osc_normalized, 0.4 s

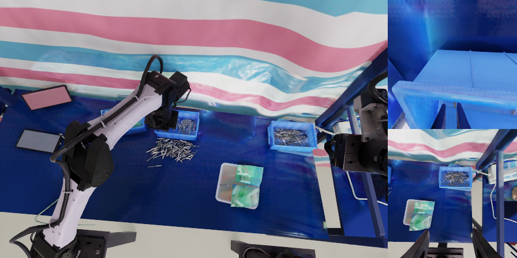R 268 -353 306, 47 1 -88, 2 -100 1, 51. L 396 87 25, -6 13 -99, -4 -99 -12, 11. Camera 88 -52 763, 40 3 -92, 8 -100 0

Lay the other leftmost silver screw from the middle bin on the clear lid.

[0.000, 0.000, 0.000, 0.000, 0.000, 0.000, -0.10, -0.005, -0.004, -0.072, 0.000, 0.000, 0.000, 0.77]
